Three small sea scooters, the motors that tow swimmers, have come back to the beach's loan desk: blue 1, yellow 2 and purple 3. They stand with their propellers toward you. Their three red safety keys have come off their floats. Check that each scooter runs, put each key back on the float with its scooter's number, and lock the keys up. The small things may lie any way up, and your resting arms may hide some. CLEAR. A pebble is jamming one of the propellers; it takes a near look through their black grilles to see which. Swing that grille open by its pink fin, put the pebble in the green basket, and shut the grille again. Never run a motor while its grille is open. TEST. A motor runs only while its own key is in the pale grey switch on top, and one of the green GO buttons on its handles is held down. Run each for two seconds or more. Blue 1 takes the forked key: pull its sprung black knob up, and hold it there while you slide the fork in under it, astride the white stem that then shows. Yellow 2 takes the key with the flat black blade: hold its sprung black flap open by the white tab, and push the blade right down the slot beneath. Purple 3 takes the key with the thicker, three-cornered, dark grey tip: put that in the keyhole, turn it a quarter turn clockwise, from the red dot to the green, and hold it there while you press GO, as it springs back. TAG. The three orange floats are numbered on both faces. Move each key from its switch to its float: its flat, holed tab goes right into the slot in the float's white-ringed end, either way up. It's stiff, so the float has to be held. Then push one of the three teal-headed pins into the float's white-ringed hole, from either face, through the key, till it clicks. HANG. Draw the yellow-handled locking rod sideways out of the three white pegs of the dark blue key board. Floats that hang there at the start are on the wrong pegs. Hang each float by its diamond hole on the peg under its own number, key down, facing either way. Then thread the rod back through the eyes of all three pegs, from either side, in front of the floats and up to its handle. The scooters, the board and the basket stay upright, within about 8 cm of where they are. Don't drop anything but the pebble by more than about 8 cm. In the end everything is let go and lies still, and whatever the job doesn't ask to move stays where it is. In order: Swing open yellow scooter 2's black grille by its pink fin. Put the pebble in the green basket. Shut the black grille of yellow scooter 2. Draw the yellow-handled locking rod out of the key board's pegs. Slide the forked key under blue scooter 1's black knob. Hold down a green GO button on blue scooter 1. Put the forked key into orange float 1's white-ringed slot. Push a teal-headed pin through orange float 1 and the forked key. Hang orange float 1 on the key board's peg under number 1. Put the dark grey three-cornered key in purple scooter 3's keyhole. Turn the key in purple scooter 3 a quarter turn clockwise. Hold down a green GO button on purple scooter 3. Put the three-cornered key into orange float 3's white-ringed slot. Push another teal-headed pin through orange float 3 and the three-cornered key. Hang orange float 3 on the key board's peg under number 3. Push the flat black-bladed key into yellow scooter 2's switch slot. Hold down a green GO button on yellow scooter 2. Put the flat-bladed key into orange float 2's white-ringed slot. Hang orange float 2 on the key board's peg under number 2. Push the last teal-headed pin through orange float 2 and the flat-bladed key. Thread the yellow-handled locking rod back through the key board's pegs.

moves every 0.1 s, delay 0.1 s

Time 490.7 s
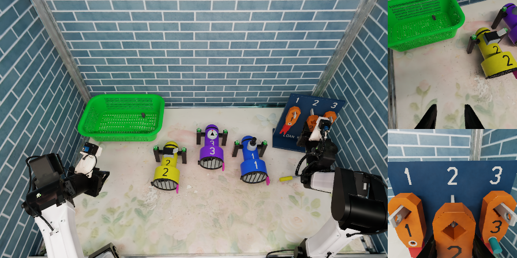C551 R615674391524495597597501476040 L423667338520569570595503469033

R500501508
R500501508
R501501508
R501501507
R501502508
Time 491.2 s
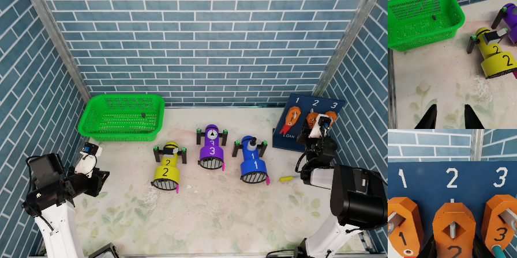C551 R616674394524495597597501476040 L423667338520569570595503469033

R501501508
R500501508
R500501508
R500501508
R500501508
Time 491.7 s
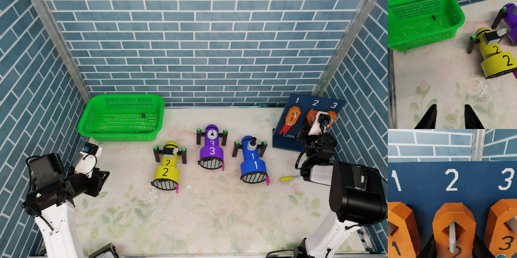C551 R616674397523495597597501477040 L423667338520569570595503469033

R499501505
R499501503
R498501501
R498501501
R498501501
R498501501
R498501501
R499501500
hold
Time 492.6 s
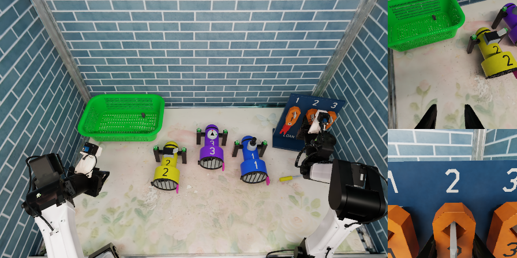C551 R616674399523496597597501477040 L423667338520569570595503470033

hold
hold
R500500500500501500518
R500500500500501500518
R500500500500500500516
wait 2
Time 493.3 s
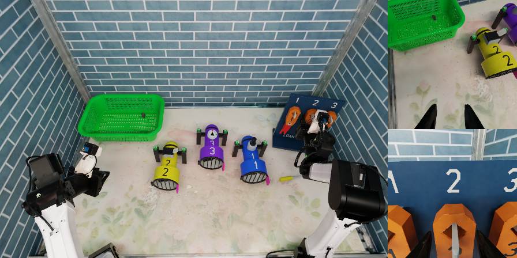C551 R616674399524496597597501476056 L423667338520569570595503470033

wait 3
R498501489
R496502478
R493503469499500501500
R491498464
R491494469499503504500
R492498474496506507500
R493508480491510512500
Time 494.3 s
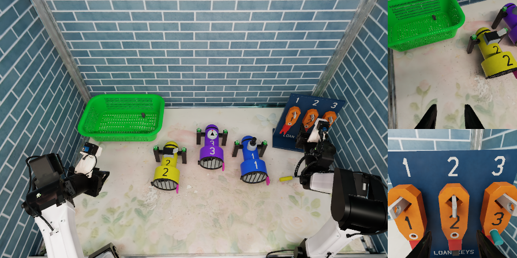C551 R614676389525499597597502475056 L423667338520569570595503470033

R493519482486512516500
R496530481482514518500
R498535480480516519500
R498535478479517519500
R497532478480518519500
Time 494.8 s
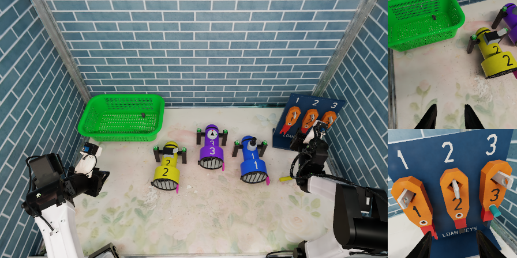C551 R609680384535518592592514463056 L423667338520569570595503470033

R497528477481518518500
R497527474481519518500
R496527472481519517500
R495527469481520516500
R493526467481520516500
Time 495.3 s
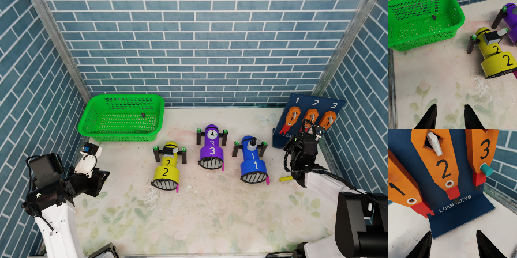C551 R604688379544545578579523443056 L423667338520569570595503470033

R493525466481520515500
R493524464480520515500
R492526463479520514500
R491530461478520514500
R490532459477520513500
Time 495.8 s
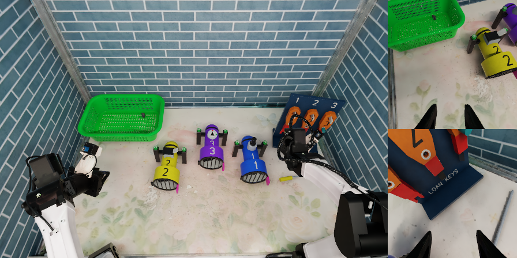C551 R599693372546566559561525425056 L423667338520569570595503470033

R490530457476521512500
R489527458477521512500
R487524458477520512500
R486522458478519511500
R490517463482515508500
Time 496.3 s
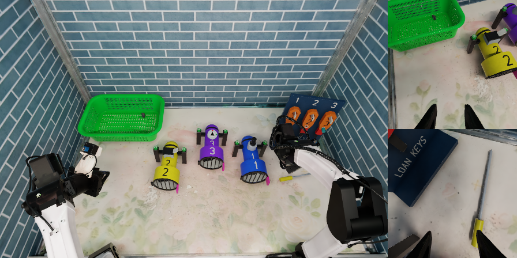C551 R593701364542585530536515408056 L423667338520569570595503470033

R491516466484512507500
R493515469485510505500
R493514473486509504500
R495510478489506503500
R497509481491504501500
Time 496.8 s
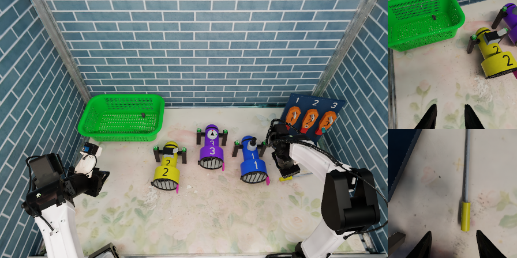C551 R589705359538591516523507403056 L423667338520569570595503470033

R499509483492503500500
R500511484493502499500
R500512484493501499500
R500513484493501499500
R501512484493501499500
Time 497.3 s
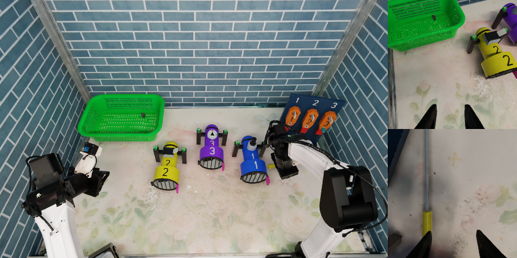C551 R589706358537592514521507402056 L423667338520569570595503470033

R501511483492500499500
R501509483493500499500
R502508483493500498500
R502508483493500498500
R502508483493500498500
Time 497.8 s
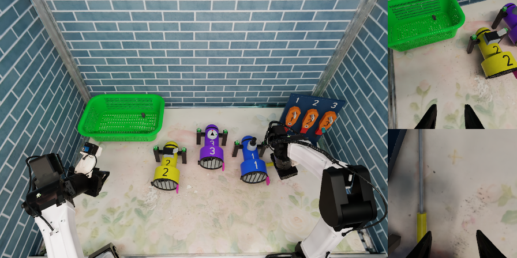C551 R588707358536592514520507402056 L423667338520569570595503470033

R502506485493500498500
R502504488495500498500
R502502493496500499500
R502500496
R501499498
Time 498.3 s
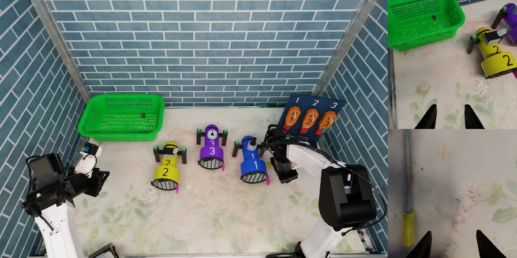C551 R588709354537593509520501402056 L423667338520569570595503470033

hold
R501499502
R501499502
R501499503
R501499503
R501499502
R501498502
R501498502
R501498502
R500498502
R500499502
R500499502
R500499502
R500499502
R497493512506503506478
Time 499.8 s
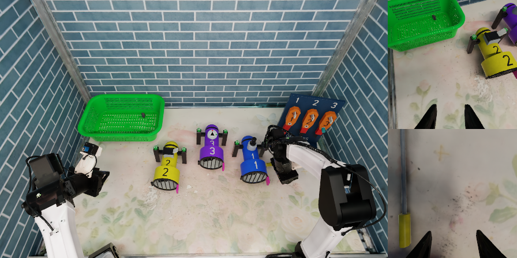C551 R589709354537592507520500402056 L423667338520569570595503470033

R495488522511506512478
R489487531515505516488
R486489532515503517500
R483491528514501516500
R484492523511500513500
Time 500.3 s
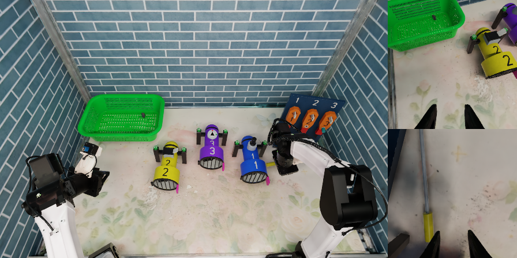C551 R588707362529594517515513402035 L423667338520569570595503470033

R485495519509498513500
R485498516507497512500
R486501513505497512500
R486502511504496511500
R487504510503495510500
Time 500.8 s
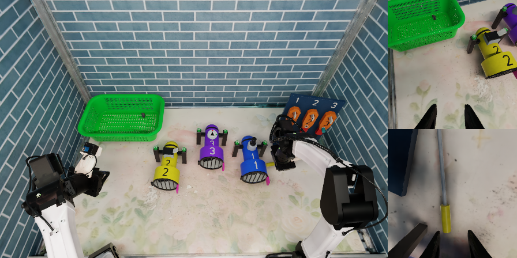C551 R585706367518595525514523404035 L423667338520569570595503470033

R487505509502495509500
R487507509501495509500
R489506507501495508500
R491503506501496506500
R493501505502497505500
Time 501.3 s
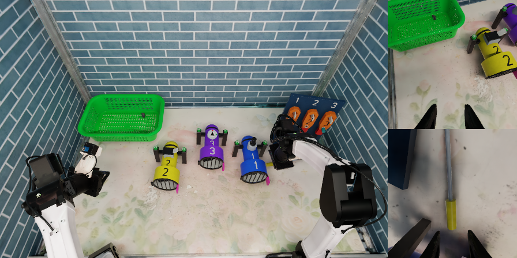C551 R582708369510596526515525404035 L423667338520569570595503470033

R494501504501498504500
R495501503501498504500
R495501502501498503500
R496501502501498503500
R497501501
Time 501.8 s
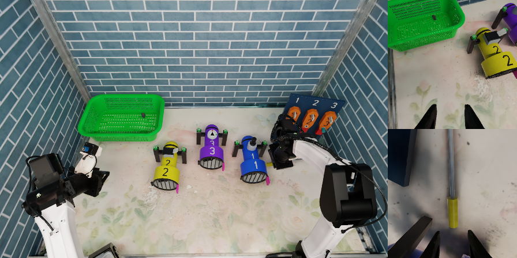C551 R581708370507596528516526405035 L423667338520569570595503470033

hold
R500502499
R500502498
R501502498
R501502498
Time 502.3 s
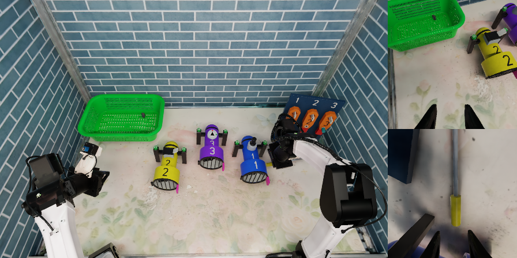C551 R581708370505596528517527405035 L423667338520569570595503470033

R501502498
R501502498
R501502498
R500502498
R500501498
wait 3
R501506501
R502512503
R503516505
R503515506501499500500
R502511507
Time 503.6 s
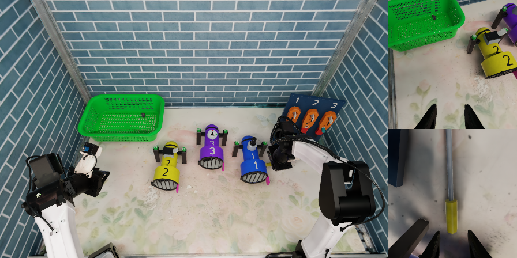C551 R581712370505596526516525405035 L423667338520569570595503470033

R501508507
R500507508
R500508507
R500508506
R500507505
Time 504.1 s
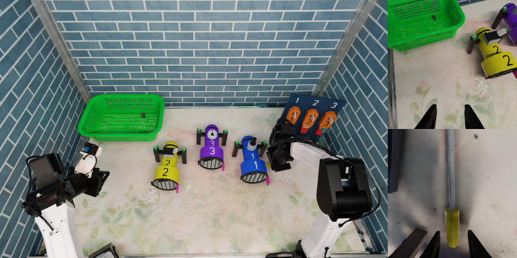C551 R582716372505596527517526405035 L423667338520569570595503470033

R499504504
R499502503
R499500502
hold
hold
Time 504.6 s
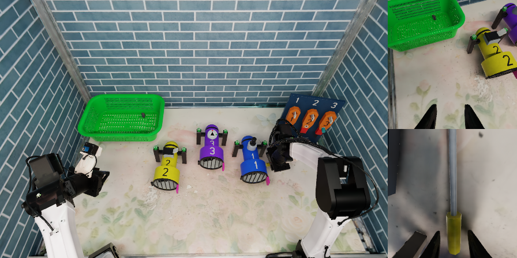C551 R582717372505596528517527405035 L423667338520569570595503470033

hold
R499500500500500500466
R500500500500500500466
R500500500500500500485
R500500500500500500485
R500500500500500500485
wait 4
R501494499
R501487499
R503472497
R504456497
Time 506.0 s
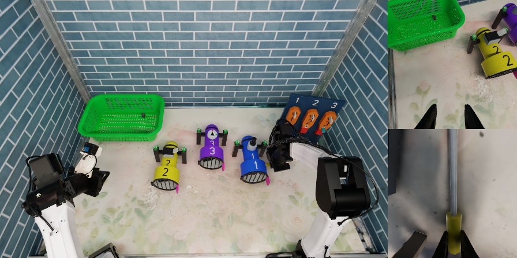C551 R582717372505596527518526405016 L423667338520569570595503470033

R506442496
R506433496504500500490
R505434493503501500490
R505439489502502500490
R499445490504506500490
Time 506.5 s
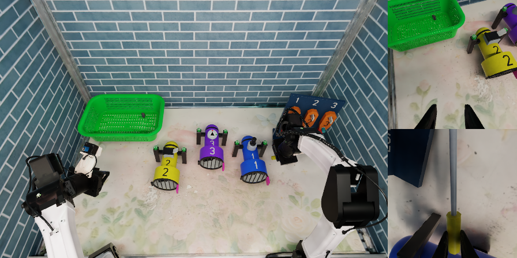C551 R584700372505596529517528405016 L423667338520569570595503470033

R495448492507510501490
R489448499513513503490
R485446507519515503490
R481446515524515504490
R479445521527515505490
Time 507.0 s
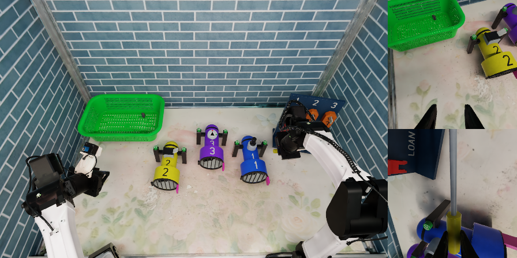C551 R580686370506593536506536407016 L423667338520569570595503470033

R477448526530514504490
R474452527531514504490
R472459526531515502490
R471462526531516502490
R471464527532517501490
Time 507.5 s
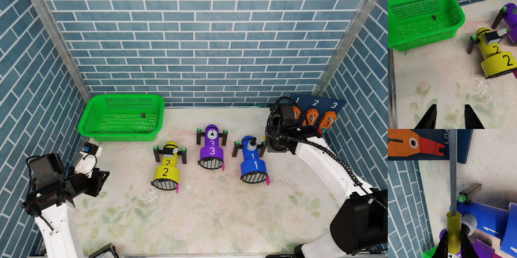C551 R568675377509579560495561421016 L423667338520569570595503470033

R472465527533519500490
R472469529534519500490
R471474531534519499490
R474479535532517499490
R476478538531515499490
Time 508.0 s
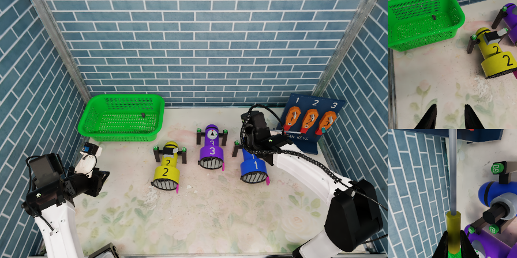C551 R552672386521556580490583445016 L423667338520569570595503470033

R484475532527512500490
R489473534525509499490
R491469534523506498490
R491469535522505497490
R493470528518503498490
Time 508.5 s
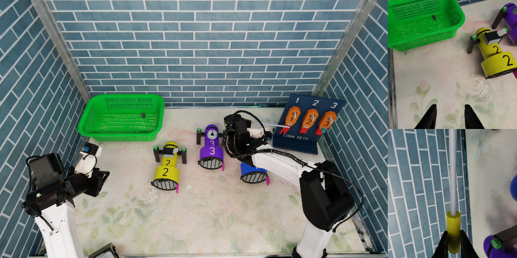C551 R545675398530536588491593465016 L423667338520569570595503470033

R498469523516502499490
R503469520515502499490
R504471519514501499490
R505475516511502499490
R506477510509501500490
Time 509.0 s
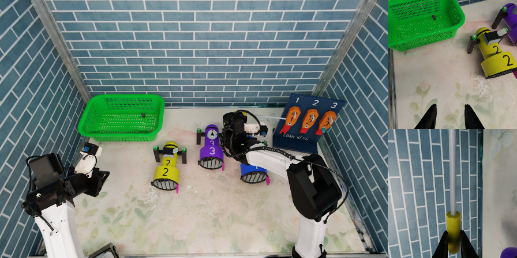C551 R544673406531524592496597476016 L423667338520569570595503470033

R506478506507501501490
R507479503507501502490
R508481502506500502490
R508482501506500502490
R506483500505500502490
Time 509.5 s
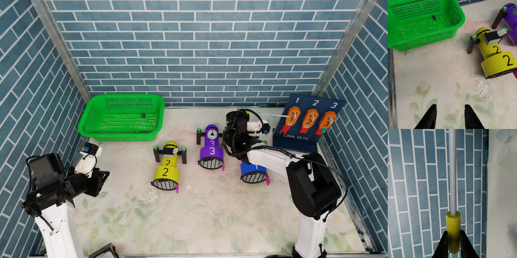C551 R547672407533521592497598479016 L423667338520569570595503470033

R503481499505500502490
R501480499505499502490
R500479499505499502490
R500479499505499502490
R501479499506500502490
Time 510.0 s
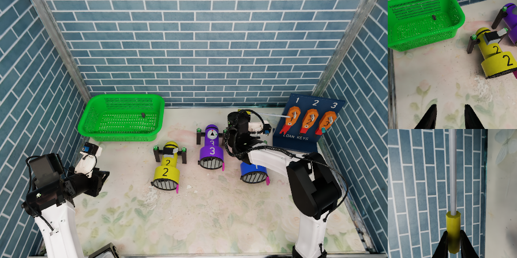C551 R548673407532521592497598479016 L423667338520569570595503470033

R501480499505500502490
R501482499505500502490
R501489499503500501490
R501496500
R500502500
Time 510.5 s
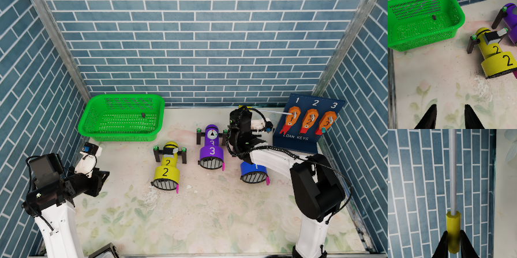C551 R548667407532516593495599484016 L423667338520569570595503470033

R500504500
R500504500
R500504500
R500503500
R500503500
R500503500
R500503500
R500502500
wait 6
R501503500
R502505500499501500490
R503506500
R504507499498501499490
R504506499
R503505500
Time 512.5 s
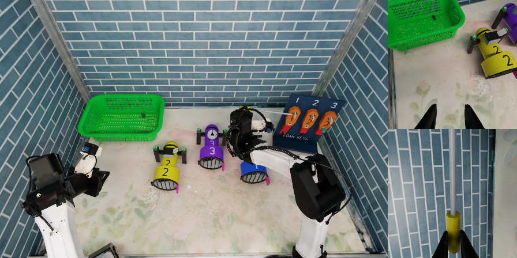C551 R549668407532517593496598483016 L423667338520569570595503470033

R501503500
R501502500
R500502500
R500502500
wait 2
R502501500
R504501500
R506501500
R506501501500501500490
R506499501
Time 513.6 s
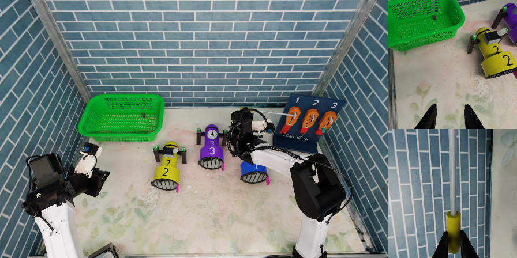C551 R550669407533518593496598482016 L423667338520569570595503470033

R507498501501502501490
R509498501
R510498501
R511498501501503501490
R513498501500503500490
R513498501501504500490
R512498501501504500490
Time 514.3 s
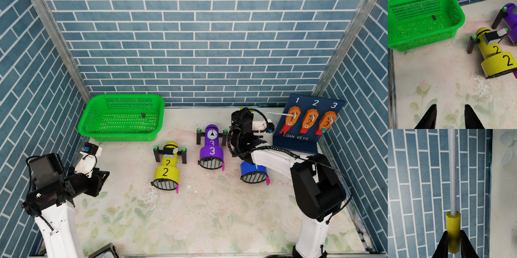C551 R550670407532519593496598481016 L423667338520569570595503470033

R512498500501504500490
R513498501501504500490
R512498500501504500490
R512498500501504500490
R512498500501504500490
R512498500500504500490
R508499500500503500490 L512498509502505497500
R505499500 L524495518504509494500
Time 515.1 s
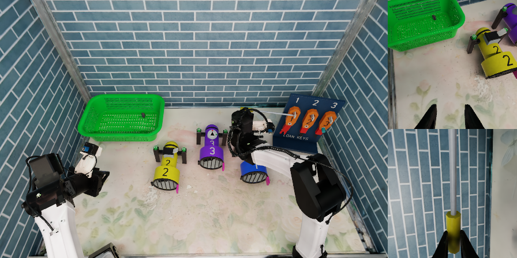C551 R550670407532518593496598482016 L423667338520569570595503469033

R502499500500502500490 L532493524506512492500
R500499500 L535490528508513491500
R498499501500501500490 L536489529508513490500
R497500501 L536489528508513489500
R495500501 L537489528508513489500
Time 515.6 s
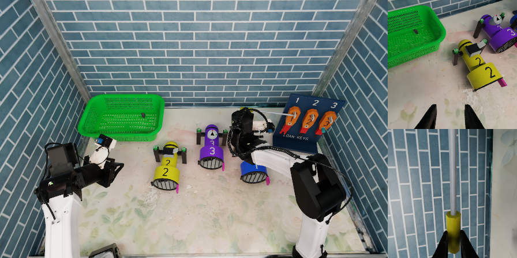C551 R550670407532518593496598482016 L436666346537563568589498454033

R493500501500500500490 L538487528509513488500
R491500501 L538487527509513489500
R492500501 L539487527509513488500
R492500501 L539487527508514489500
R492500501 L540486526508514489500
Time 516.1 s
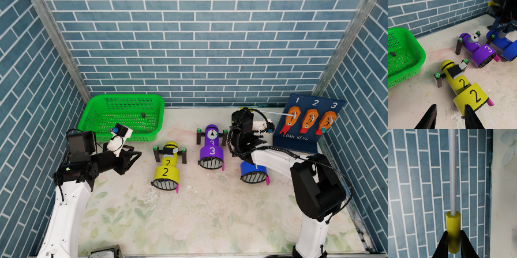C551 R550670407532518593496598482016 L450663356556553564579491439033

R492500501 L540484526509514489500
R492500501 L541479526511514488500
R492500501 L540475527512514488500
R493500500 L541474527513514488500
R495499500 L542474526513514488500
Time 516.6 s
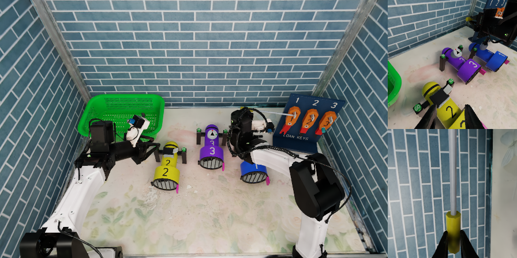C551 R550670408533518592496598482016 L466663365572542555565485426033

R495500500 L542475524512514489500
R496500500 L542475524512515489500
R496500500 L542475524513515488500
R496500500 L541476522512515488500
R496500500 L542478520512515488500
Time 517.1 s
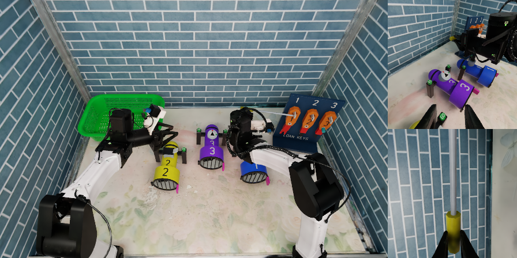C551 R550669408535518592496598482016 L484659376586526543548485413033

R496500500 L542476519512514488500
R496500501 L541476518513514488500
R497500501 L541478518513514488500
R497500501 L540479517512514489500
R497500501 L537481515511513490500
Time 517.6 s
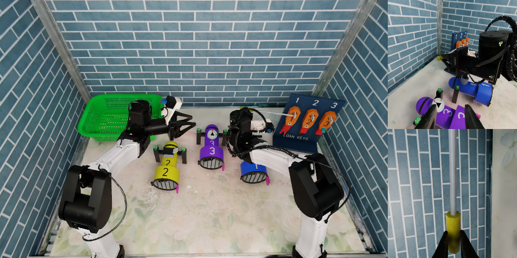C551 R550669408534518592496598482016 L499656383594511531532489406033

R497500501 L527484509509510492500
R498500501 L522486506508509493500
L519489505507507493500
L518491506507507494500
L517495504505506495500
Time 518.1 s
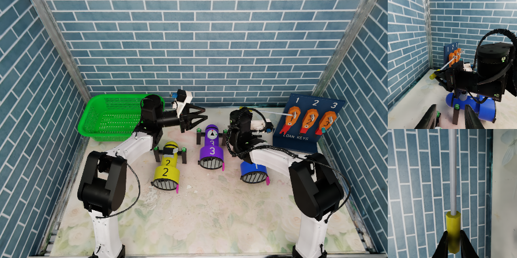C551 R549669408533518593496598482016 L509652388598500520520494402033

L514495504505505496500
L512495503504504496500
L511496503504504496500
L511498503503504497500
L511499504503503497500
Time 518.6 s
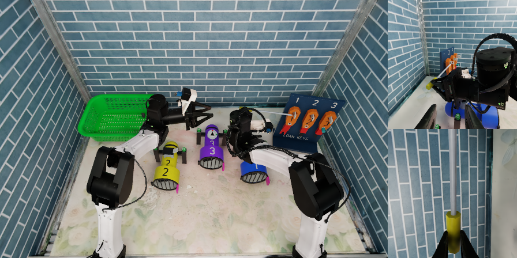C551 R549670408533518593496598482016 L514651389599495514514498401033

L509499503502503498500
L506499502502502498500
L504500502
L503501502
L503502502
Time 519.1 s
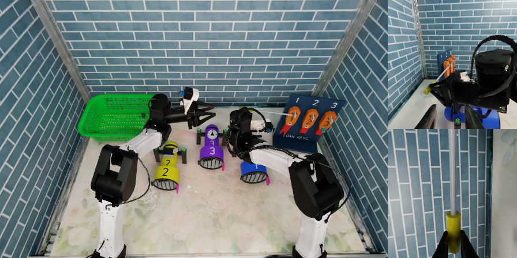C551 R549670408533518593496598482016 L516650390599493511511500401033

L503502502
L502502502
L501501501
hold
hold
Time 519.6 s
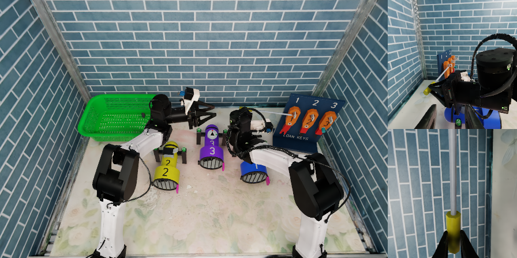C551 R549670408533518593496598482016 L517651390599492510510500401033

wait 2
R501498499500501500490
R502496499501503500490
R502496499
R502497499
R501500498
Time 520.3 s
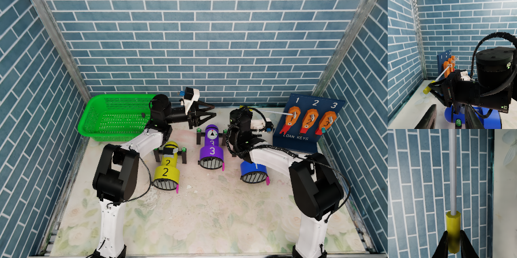C551 R549668408534518592496598483016 L517651390599492510510500401033

R501501498
R501501498
R500501498
hold
hold
